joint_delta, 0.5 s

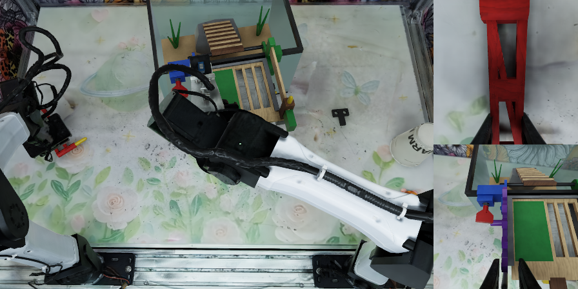R joints 62 102 103 -59 35 42, 284 35 260, 71 13 -69, 17 -98 0, 22. L joints 20 97 55 -34 -4 -15, 307 432 21, 19 15 -97, 59 -81 -1, 31. Camera -1 3 844, 34 2 -94, 1 -100 -2

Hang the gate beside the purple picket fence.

R500500500500500500499 L500459560414500500469
